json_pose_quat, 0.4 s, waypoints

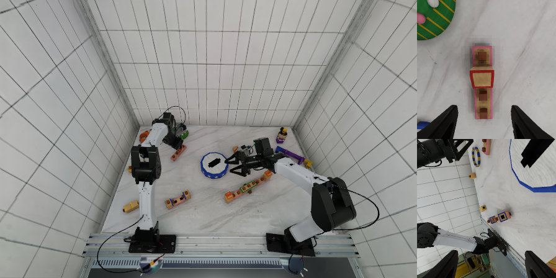R 303 -44 181, 7 89 -45, -18 -43 -89, 69. L 501 252 87, 22 -16 -96, -56 -83 2, 54. Camera -129 61 893, 65 0 -76, 0 -100 0
{"right": {"position": [0.303, -0.044, 0.181], "rotation": [0.526, -0.845, 0.094, 0.015], "gripper": 0.069}, "left": {"position": [0.501, 0.252, 0.087], "rotation": [0.047, 0.947, -0.289, 0.129], "gripper": 0.054}}

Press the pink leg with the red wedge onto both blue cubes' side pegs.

{"right": {"rotation": [0.525, -0.846, 0.094, 0.016], "gripper": 0.070}, "left": {"position": [0.515, 0.249, 0.074], "rotation": [0.037, 0.951, -0.278, 0.127], "gripper": 0.055}}
